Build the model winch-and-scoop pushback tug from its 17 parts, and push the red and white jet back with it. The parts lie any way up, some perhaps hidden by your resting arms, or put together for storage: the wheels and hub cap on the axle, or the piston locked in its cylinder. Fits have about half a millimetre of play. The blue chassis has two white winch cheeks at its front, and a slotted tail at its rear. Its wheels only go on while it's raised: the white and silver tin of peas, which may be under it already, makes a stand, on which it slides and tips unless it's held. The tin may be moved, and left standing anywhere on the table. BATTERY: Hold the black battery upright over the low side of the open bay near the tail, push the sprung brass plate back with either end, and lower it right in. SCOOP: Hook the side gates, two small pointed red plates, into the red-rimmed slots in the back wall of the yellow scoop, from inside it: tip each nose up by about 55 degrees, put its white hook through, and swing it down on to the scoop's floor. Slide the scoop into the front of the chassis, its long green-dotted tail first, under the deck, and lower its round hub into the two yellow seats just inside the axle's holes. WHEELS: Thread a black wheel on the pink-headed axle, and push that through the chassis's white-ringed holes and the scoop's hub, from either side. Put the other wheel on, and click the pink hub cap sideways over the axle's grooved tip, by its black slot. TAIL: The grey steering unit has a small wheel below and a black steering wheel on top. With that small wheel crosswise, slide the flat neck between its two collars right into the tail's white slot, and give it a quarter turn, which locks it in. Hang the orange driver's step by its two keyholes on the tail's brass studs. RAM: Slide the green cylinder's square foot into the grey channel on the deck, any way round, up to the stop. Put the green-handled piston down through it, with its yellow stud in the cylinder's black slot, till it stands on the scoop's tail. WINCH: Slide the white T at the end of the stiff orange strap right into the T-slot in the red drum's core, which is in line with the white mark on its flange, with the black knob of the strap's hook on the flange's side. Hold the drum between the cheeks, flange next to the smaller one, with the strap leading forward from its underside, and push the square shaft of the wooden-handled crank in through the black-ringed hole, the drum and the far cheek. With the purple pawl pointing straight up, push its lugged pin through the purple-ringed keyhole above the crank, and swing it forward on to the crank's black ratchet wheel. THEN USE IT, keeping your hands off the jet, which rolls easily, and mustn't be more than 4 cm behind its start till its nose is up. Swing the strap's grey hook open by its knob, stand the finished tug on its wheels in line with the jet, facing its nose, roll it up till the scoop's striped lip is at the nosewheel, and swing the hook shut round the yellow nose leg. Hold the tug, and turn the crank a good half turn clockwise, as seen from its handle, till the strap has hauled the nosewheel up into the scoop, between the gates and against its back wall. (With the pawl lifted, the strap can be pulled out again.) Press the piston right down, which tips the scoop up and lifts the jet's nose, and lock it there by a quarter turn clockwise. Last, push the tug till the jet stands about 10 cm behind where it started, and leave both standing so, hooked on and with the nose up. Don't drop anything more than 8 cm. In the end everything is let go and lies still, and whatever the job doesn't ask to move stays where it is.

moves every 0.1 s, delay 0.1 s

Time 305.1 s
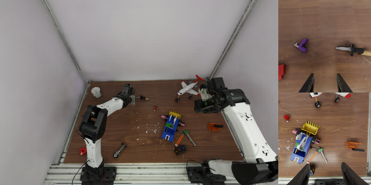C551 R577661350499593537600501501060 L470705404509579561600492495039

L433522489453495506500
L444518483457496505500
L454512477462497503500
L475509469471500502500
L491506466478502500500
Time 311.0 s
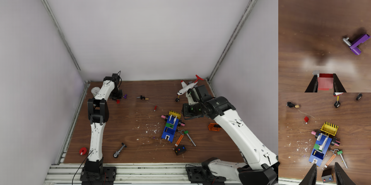C551 R554666348483588545598519500032 L448713404504600507598495520026

R420493525520520532493 L552440446484461482490
R420490527521521533500 L551433446485459481490
R420488528521521534500 L549434445484458481490
R420490528521521534500 L549437444483457481490
R421488528521520534500 L550440446482457481490
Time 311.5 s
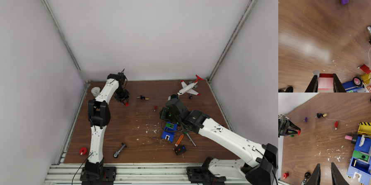C551 R521671350465570562587550493022 L467698387524597494578485561026

R432484526519519531500 L551442447482457481490
R444480524518517529500 L551442451483457480490
R468478519514514522500 L545446459486462482490
R486479515510510515500 L539450468489466484490
R497483510507507510500 L525462483493476488490
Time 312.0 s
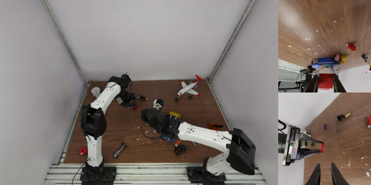C551 R497671356458547578567573491022 L487682366547588492535490593026

R500489507505505506500 L514474492496485492490
R501493505503504504500 L506481498498491495490
R501495504502503502500 L503484497499495496490
R501497503502502501500 L502484496500497497490
L501484495500498497490
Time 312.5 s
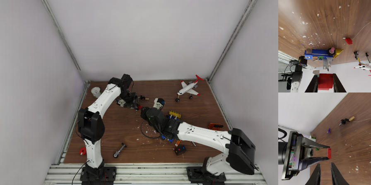C551 R497669357459543581563577491022 L490679365551586494524493597026

L501485495
L500486497
R499502499 L500490497
R499503499 L500495499
R499503499
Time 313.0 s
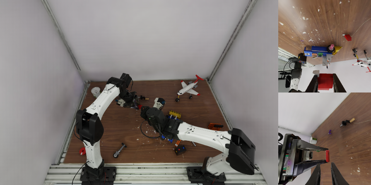C551 R497668358460541582563578492022 L490676364554584495522492597026

R499503499
R499502499
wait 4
L500502500
hold
hold
R499502502
R498502505
R497503507
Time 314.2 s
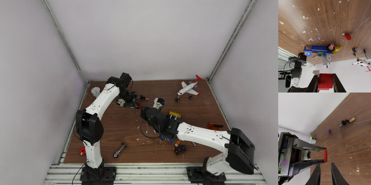C551 R497669358460542581564577492022 L490675364554584495522491597026

R497500509501499502500
R497496507501499503500
R498493506502499503500
R499494504501500503500
R499494504
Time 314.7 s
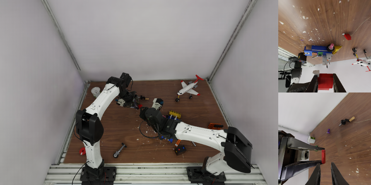C551 R496671359460542581565576492022 L490675364554584495522491597026

R499495504
R499495504
R499495503
R499495502
R499496501
